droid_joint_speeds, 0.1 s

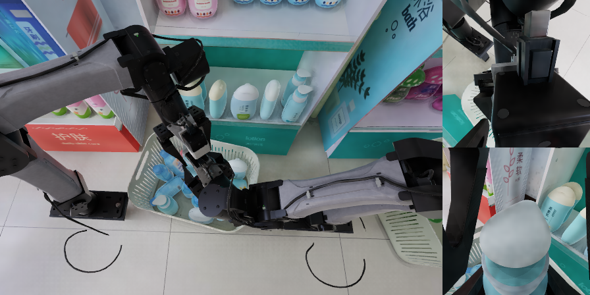R joints 94 74 29 14 48 19, 99 11 347, 70 62 -35, 68 -73 8, 56. L joints -55 97 91 -81 41 87, 93 3 413, -51 -40 -76, -61 79 -1, 60. Camera -99 -64 905, 39 2 -92, 5 -100 0

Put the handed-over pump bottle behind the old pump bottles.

[0.00, 0.01, 0.00, -0.01, 0.01, 0.02, 0.83, 0.16, -0.12, 0.21, -0.37, 0.18, 0.05, 0.34]
